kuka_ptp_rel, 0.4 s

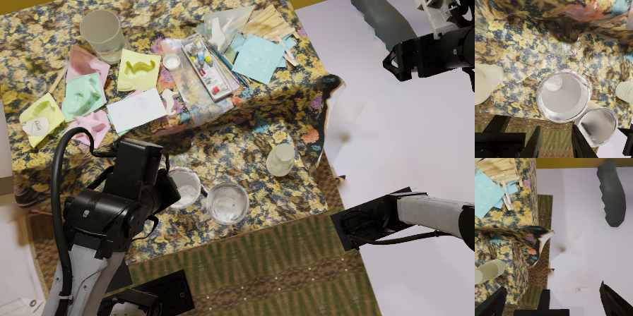R joints -14 78 100 -84 -6 -11, 278 -357 324, 48 0 -88, -2 -100 -1, 92. L joints -34 72 71 -71 -2 -44, 216 171 206, 27 -13 -95, 15 -97 18, 30. Camera 68 59 848, 24 -9 -97, -33 -94 0

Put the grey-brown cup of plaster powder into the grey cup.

L: PTP_REL {A1 4.82, A2 -1.27, A3 -2.81, A4 2.52, A5 2.02, A6 4.27}
L: GRIP(30.3)
